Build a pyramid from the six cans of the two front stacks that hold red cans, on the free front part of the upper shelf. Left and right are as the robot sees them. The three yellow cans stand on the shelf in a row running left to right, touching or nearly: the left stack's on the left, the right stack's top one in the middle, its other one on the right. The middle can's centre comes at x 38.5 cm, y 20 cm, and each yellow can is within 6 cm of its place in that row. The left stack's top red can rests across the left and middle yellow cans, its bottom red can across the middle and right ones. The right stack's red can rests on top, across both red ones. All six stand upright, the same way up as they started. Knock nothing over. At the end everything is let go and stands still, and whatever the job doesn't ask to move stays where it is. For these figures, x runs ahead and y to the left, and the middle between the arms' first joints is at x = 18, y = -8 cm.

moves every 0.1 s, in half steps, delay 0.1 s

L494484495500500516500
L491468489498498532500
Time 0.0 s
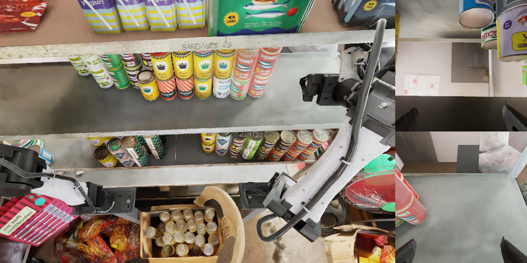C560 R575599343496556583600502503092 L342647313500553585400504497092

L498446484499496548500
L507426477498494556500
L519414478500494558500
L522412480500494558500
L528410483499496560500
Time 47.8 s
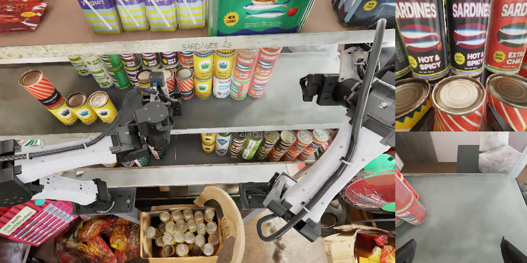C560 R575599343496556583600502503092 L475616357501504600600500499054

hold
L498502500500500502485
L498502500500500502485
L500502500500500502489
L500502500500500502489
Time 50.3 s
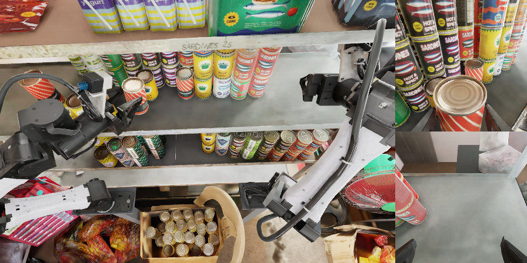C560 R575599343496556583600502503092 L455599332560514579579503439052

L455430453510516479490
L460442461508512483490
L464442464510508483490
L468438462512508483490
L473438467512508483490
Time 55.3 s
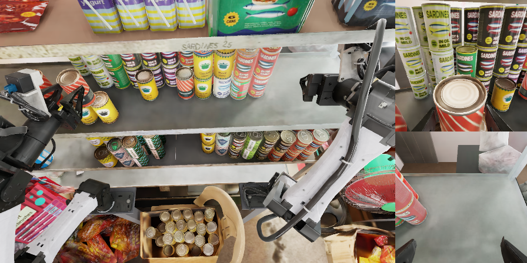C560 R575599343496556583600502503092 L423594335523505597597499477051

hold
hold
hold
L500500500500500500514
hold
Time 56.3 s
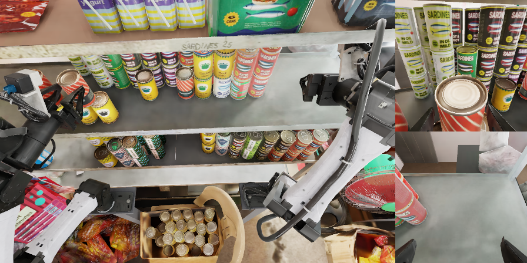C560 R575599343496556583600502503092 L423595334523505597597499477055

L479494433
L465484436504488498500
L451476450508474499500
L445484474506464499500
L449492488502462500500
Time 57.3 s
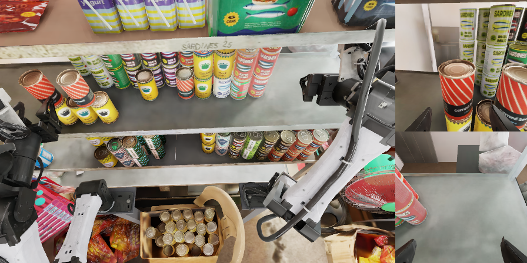C560 R575599343496556583600502503092 L404594325481502598598498519061

L495510532
L494510538494500499500
L499512542492504499500
L500516538492504499500
L501512530494504499500
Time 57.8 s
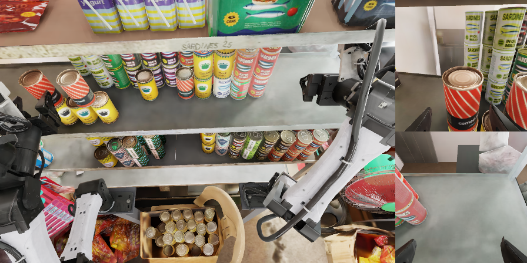C560 R575599343496556583600502503092 L402594329479502598598498521061

L499512528494502499500
L495510528
L493512531494498499500
L491512529494498499500
L493514523492498499500
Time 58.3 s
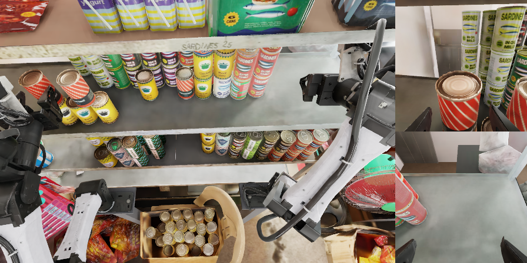C560 R575599343496556583600502503092 L403594332481502598598498519061

L496512518494500499500
L496510514
L499510512
L501510512
L501510512
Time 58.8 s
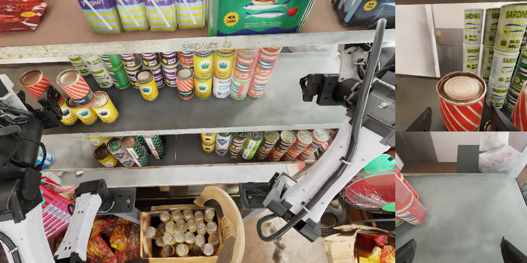C560 R575599343496556583600502503092 L402595333480503598598498521061

L501508512
L501506508
L500502504
hold
hold
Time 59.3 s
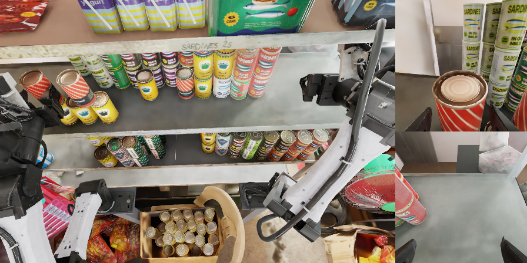C560 R575599343496556583600502503092 L402596334480504598598498520061

hold
hold
hold
hold
hold
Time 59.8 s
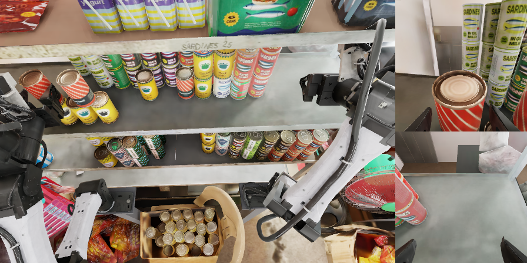C560 R575599343496556583600502503092 L402596334481504598598498520061

hold
L500500500500500500478
L500500500500500500478
L500500500500500500488
L500500500500500500488
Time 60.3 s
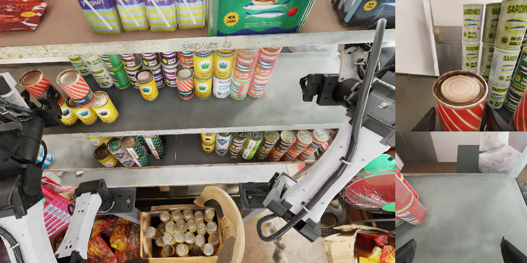C560 R575599343496556583600502503092 L402596335480504598598498520052

L500500500500500500488
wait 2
L500490500
L500480500
L506466499500502500490
L515454494502506500490
L528458487506514501490
L530460479510516501490
L531466477510516501490
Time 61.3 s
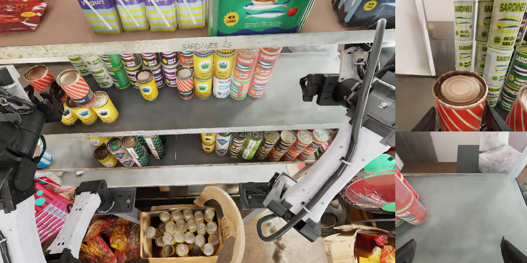C560 R575599343496556583600502503092 L405595337487509599599499513052

L527474477512514501490
L515480475512508501490
L505486476512502501490
L504492480510502501490
L504498484508502501490
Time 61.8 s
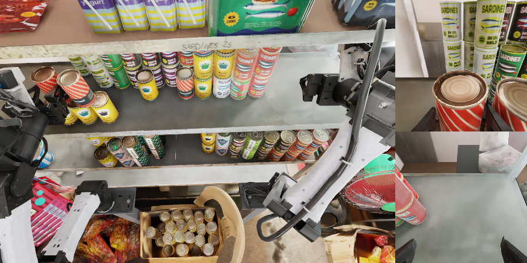C560 R575599343496556583600502503092 L409595336494508599600499506052

L502500484508500499490
L502502484508500501490
L500502486
L497502488
L499500490
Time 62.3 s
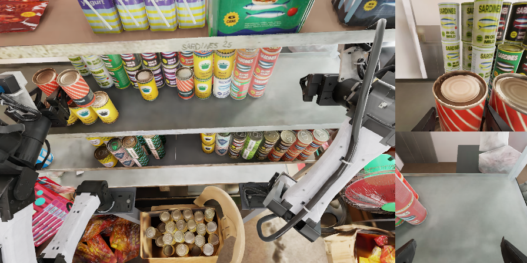C560 R575599343496556583600502503092 L409596335495505600600499505052

L499500490
L499500490
L499500490
L499500492
L499500494
L498500496
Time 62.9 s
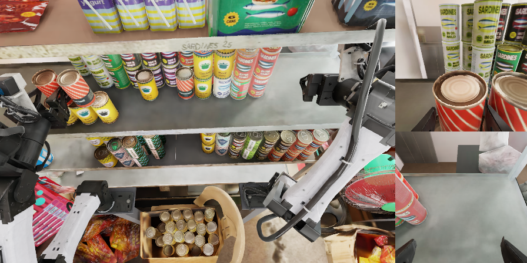C560 R575599343496556583600502503092 L409596334495504600600499505052

hold
hold
hold
hold
L500500500500500500514
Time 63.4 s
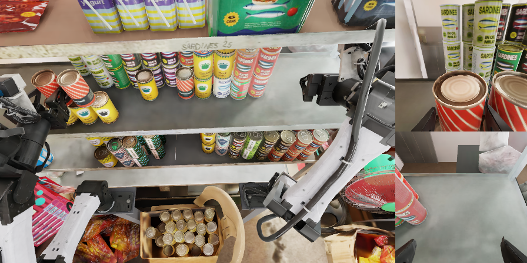C560 R575599343496556583600502503092 L409596334494504600600499506052

hold
L500498500
L502498500498502500490
L501498488498502500490
L503492476500502500495
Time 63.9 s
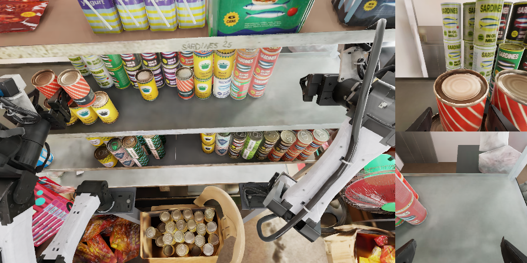C560 R575599343496556583600502503092 L409598334494507600600499507055

L504482448
L503472422508502499500
L512466423512512499500
L525466438512520499500
L536476466506530499500
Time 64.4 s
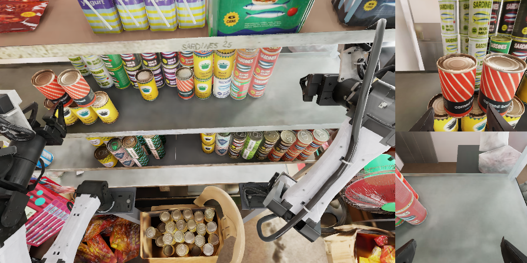C560 R575599343496556583600502503092 L411597322501506600600499499055

L546482483504538498500
L557484490504546498500
L557486492504544498500
L557488494504544498500
L561490497504546498500
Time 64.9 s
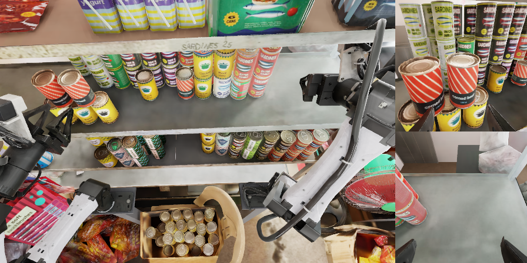C560 R575599343496556583600502503092 L423595319535504594594499466055

L566498499502544498500
L564506503500540500500
L578510509498542500500
L591510512498546500500
L591516528498532502500
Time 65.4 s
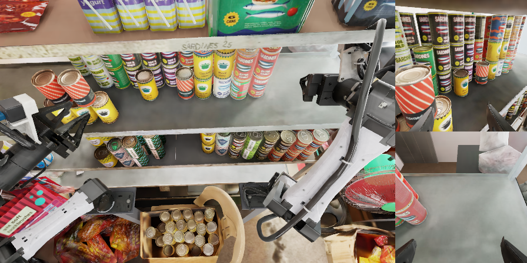C560 R575599343496556583600502503092 L437594319561499579579498439055

L595522537496526504500
L593524536495522506500
L588524540495514506500
L586522544496506504500
L584522545
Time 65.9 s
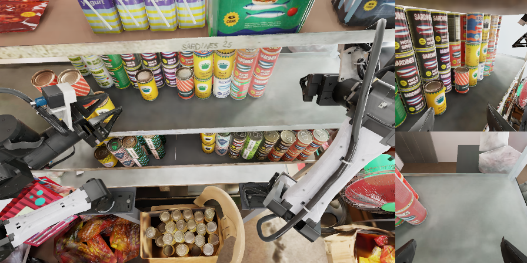C560 R575599343496556583600502503092 L453595325572499569569498428055

L554522536496496504500
L548522541498488504500
L554514544500482500500
L563518549498478502500
L547530545495480508500
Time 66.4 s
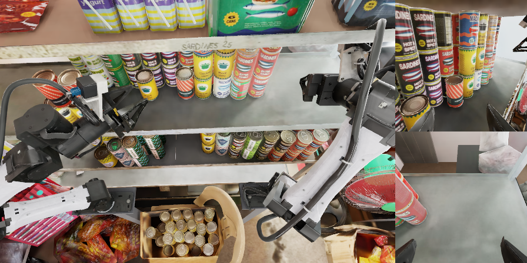C560 R575599343496556583600502503092 L467596331570498571571498430055

L533526544495476506505
L526512537498474502505
L527508533500474500500
L521508532498476500500
L515504528500478500500
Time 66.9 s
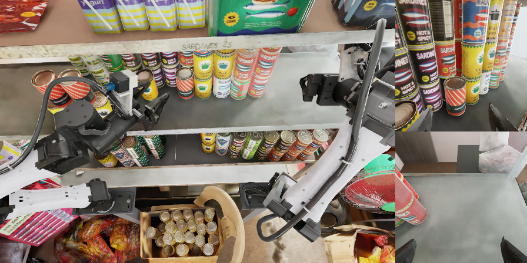C560 R575599343496556583600502503092 L476602338560503580580500440060

L510500521500482500500
L506490517500484496500
L508490517500486496500
L510486517500486496500
L510482515501486494500
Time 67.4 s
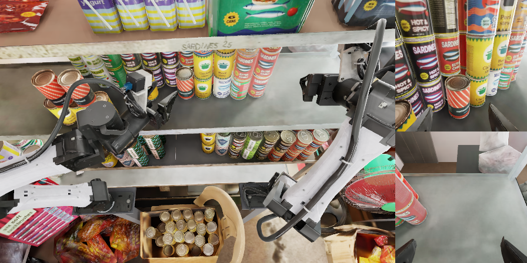C560 R575599343496556583600502503092 L479604341553505584584502446060

L507476511503490492500
L501474508503494492500
L497474506503496492500
L500476504501498494500
L500476504501498494500
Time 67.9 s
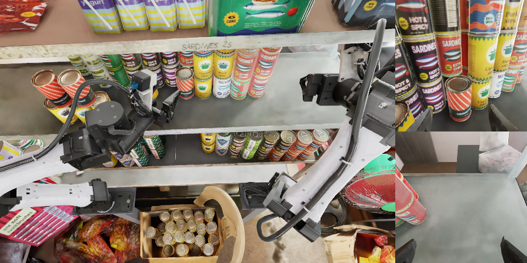C560 R575599343496556583600502503092 L479604342551504586586502449060

L500476504501498494500
L500484502
L500494502
hold
hold
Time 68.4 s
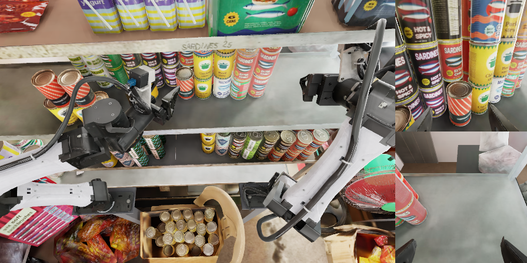C560 R575599343496556583600502503092 L479601342550502587587500450060

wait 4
L505512509500498500500
L510522517500496500500
L519546530500492500500
L522568539500488504500
L521588543497486508500
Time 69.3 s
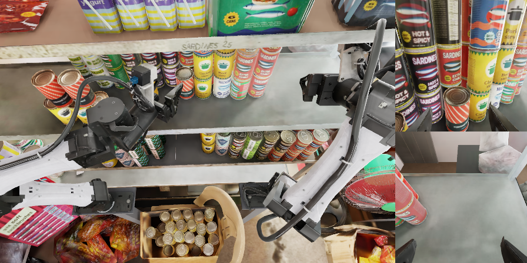C560 R575599343496556583600502503092 L483602345548498588588497452060

L518580542495490510500
L510564537497492510500
L509550531497494506500
L509546525497498506500
L508546521497500508500
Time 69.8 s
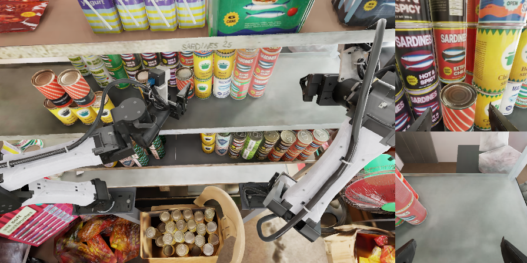C560 R575599343496556583600502503092 L486610353542500591591498458060

L506540519497500506500
L508538515497502506500
L510538515497502506500
L510536517497504506500
L510534515497504506500
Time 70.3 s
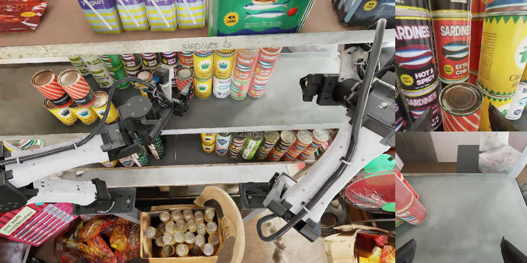C560 R575599343496556583600502503092 L487613356541500591591498459060

L507528509497504506500
L506524503498504504500
L502520502
L502520502
L502520502
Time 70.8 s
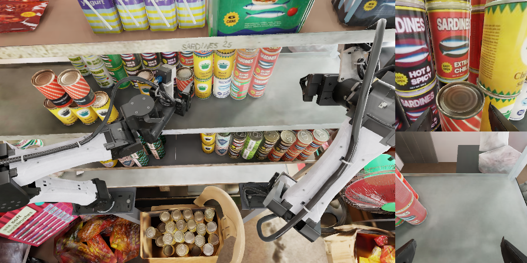C560 R575599343496556583600502503092 L487614357541501591591499459060

L502520500
L502518500
L500512500
L500506500
hold
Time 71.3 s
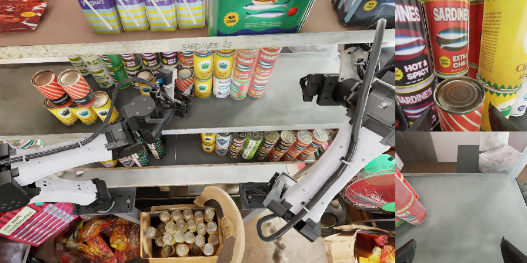C560 R575599343496556583600502503092 L488616357542502591591500458060

hold
hold
L500500500500500500480
L500500502500500500480
L500500500500500500489
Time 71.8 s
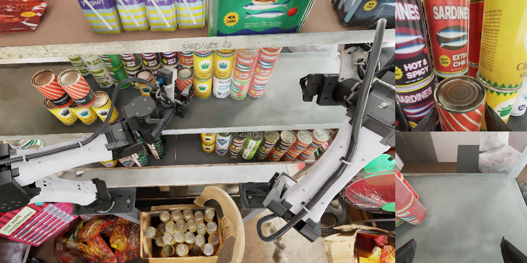C560 R575599343496556583600502503092 L488616357542502591591500458051

L500500500500500500490
L500500500500500500490
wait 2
L494492495
L491484491
L486468476500506500490
L482452460502510500490
L475434435502520498490
L469416418505530494490
L457412413505534489490
